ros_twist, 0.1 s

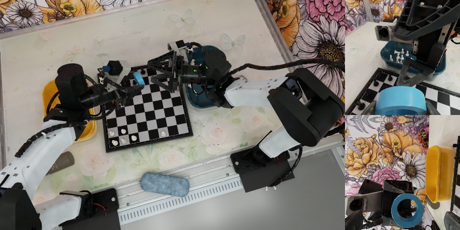R 319 -15 195, 35 94 -1, -1 0 -100, 92. L 307 40 189, 25 -92 -30, -96 -27 2, 47. Camera -3 14 792, 28 -8 -96, -27 -96 0

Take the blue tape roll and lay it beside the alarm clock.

right_twist: {linear: {x: 0.000, y: 0.000, z: 0.000}, angular: {x: 0.00, y: 0.00, z: 0.00}}
right_gripper: {position: 0.092}
left_twist: {linear: {x: 0.001, y: 0.000, z: -0.005}, angular: {x: 0.00, y: 0.00, z: 0.00}}
left_gripper: {position: 0.003}
